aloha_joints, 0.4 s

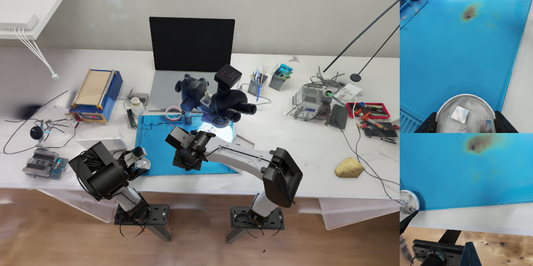R joints 60 90 69 -51 -1 69, 172 70 129, 14 27 -95, -14 -95 -29, 0. L joints 45 89 35 -50 47 112, 201 255 45, 39 -63 -67, -87 -49 -4, 64. Camera -171 4 928, 52 1 -85, 3 -100 1
[0.777, 1.550, 0.609, -0.871, 0.819, 1.950, 0.68, 1.044, 1.577, 1.206, -0.895, -0.017, 1.205, 0.00]

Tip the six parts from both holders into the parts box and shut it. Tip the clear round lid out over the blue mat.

[0.819, 1.484, 0.653, -0.842, 0.688, 1.909, 0.56, 1.019, 1.520, 1.121, -0.874, 0.101, 1.188, 0.16]
